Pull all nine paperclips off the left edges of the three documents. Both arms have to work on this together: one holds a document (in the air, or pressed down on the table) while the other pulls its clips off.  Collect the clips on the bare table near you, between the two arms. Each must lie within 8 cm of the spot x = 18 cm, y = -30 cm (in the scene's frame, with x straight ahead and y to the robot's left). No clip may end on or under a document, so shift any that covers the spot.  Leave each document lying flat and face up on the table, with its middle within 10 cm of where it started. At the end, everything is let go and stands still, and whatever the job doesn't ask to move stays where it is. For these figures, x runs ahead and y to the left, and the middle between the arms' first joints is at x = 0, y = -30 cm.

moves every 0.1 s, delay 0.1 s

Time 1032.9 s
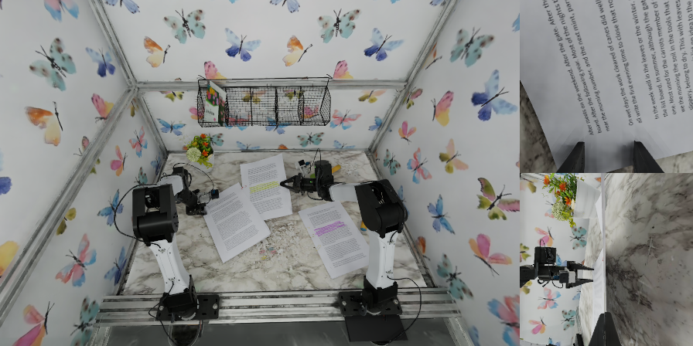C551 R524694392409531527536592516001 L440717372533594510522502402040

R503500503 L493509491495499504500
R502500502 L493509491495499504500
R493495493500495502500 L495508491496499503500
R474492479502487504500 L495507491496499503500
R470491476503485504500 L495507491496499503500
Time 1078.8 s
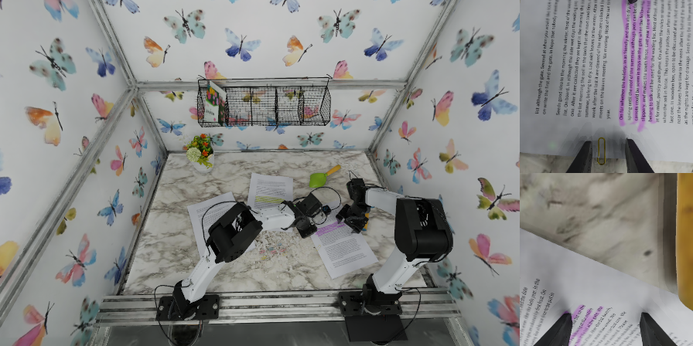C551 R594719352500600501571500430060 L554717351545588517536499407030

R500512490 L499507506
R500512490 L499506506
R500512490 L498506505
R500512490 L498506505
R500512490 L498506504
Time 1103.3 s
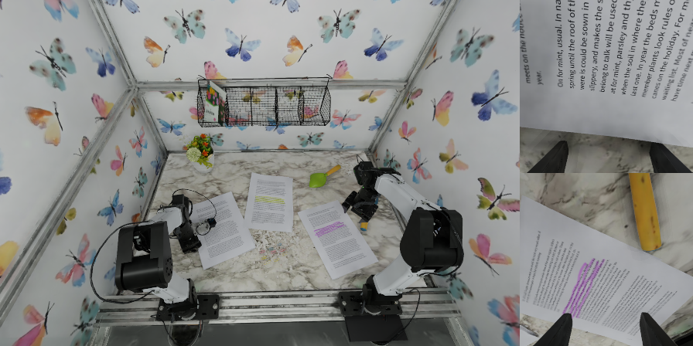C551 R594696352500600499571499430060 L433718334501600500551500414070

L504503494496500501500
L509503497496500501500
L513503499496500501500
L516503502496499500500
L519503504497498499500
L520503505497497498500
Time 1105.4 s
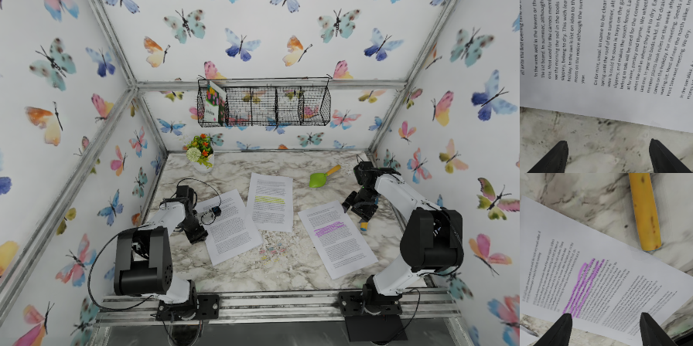C551 R594696352500600499571499430060 L439707341514598513555503416070

L500463481504506482500
L507473487502506487500
L510481491501506491500
L511488492499505494500
L509490494499503496500
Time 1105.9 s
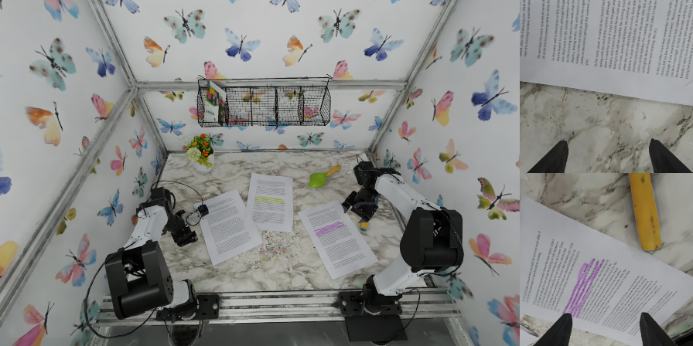C551 R594696352500600499571499430060 L437700338527595516552500415070

L507490495499502497500
L507490496
L505492497
L504494498
L503498498
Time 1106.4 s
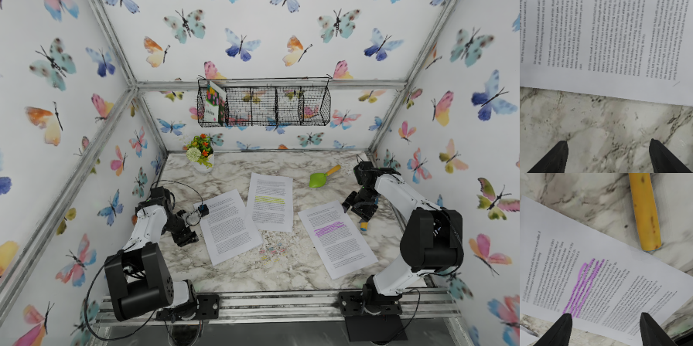C551 R594696352500600499571499430060 L438698337529594515551498414070

hold
hold
hold
hold
hold
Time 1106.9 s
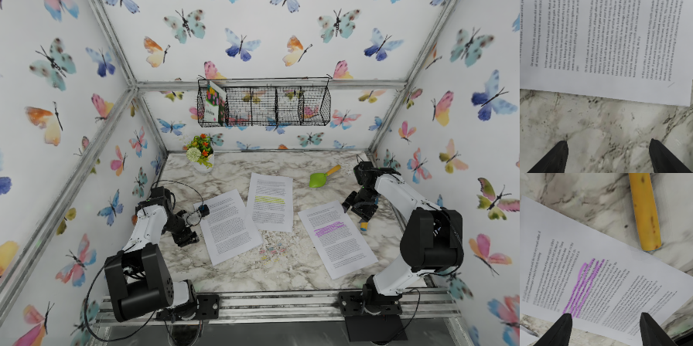C551 R594696352500600499571499430060 L439698336530594515551497414070

hold
hold
hold
hold
hold
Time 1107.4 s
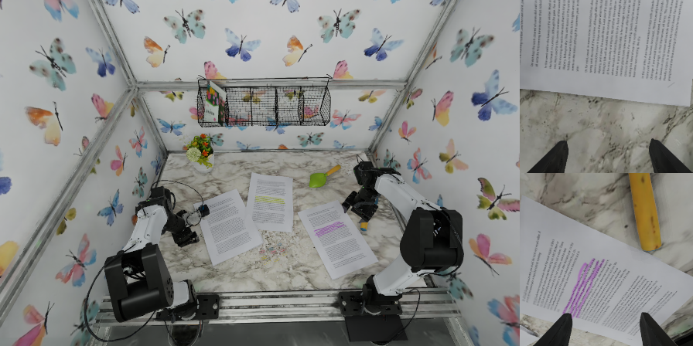C551 R594696352500600499571499430060 L439698336530594515551497414070

hold
hold
hold
hold
hold
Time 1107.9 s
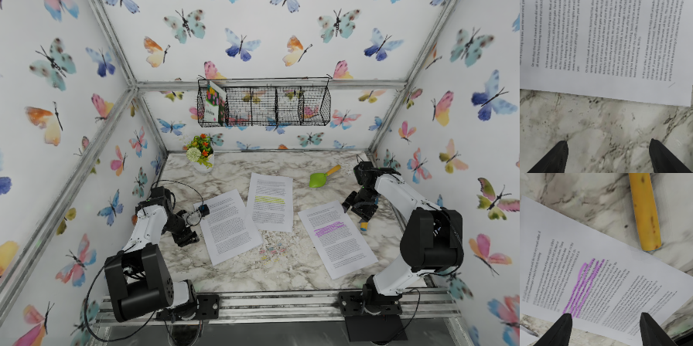C551 R594696352500600499571499430060 L439698336530594515551498414070

done
